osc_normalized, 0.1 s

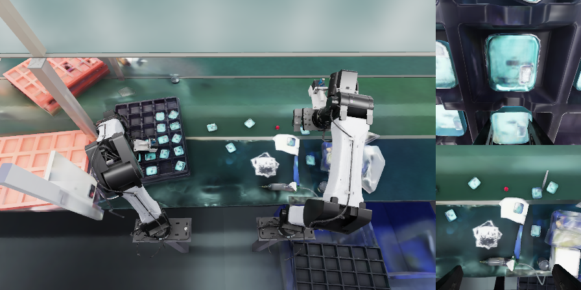R 277 -273 305, 44 1 -90, 0 -100 -1, 95. L 286 368 47, 2 -2 -100, -98 -18 -2, 37. Camera -150 35 929, 49 -2 -87, -1 -100 1

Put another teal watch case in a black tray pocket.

[0.000, 0.000, 0.000, 0.000, 0.000, 0.000, -1.00, 0.000, 0.000, 0.000, 0.000, 0.000, 0.000, 1.00]
